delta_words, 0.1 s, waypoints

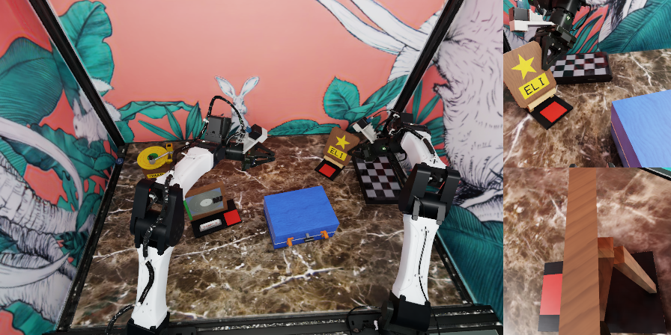R 363 729 664, -67 64 38, 65 27 71, 8. L 54 617 545, 97 23 2, 0 6 -100, 19. Camera 827, -1 78 63, 100 1 0

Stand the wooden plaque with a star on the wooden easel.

R left 6 up 11 near 1 tipaway 2 ccw 1 close 8 L right 0 tipaway 0 close 1
